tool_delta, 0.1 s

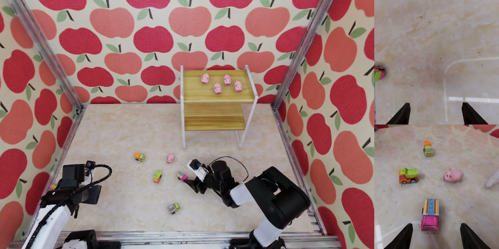R 13 839 391, -76 46 46, 52 0 86, 62. L -395 801 306, -20 88 44, 97 25 -5, 66. Camera 890, 0 78 63, 100 0 0

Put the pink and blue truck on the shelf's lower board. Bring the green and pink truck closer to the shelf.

R501495499503501500501 L512458505519508471499
